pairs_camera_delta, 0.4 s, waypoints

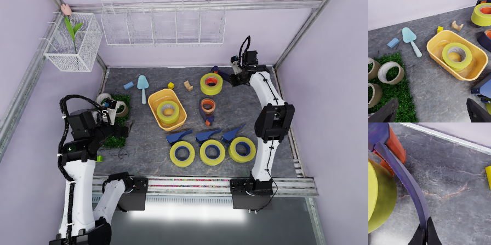R 282 -239 900, -10 -11 99, 95 -31 6, 3. L -265 -16 682, 29 -41 86, 94 31 -16, 91. Camera 851, -3 -38 -93

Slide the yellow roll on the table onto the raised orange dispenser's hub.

R: position x=+13 y=+5 z=+44 rotation rx=+2.8 ry=-1.8 rz=+3.1 grip=-3 | L: rotation rx=+0.0 ry=-0.1 rz=+0.1 grip=+1
